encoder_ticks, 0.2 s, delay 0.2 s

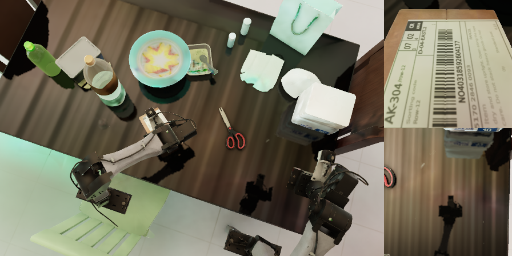R joints -12 76 98 -84 -5 -12, 275 -350 313, 46 1 -89, 2 -100 0, 92. L joints -40 102 78 -66 -26 -88, 298 165 114, 28 35 -89, 75 -66 -3, 80. Camera 100 -29 1249, 22 7 -97, 31 -95 0
1910,2917,3165,1088,1987,1910,92,1596,3205,2937,1292,1751,1043,80

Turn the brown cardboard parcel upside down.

1910,2917,3165,1088,1987,1910,92,1685,3197,3031,1204,2020,1150,69
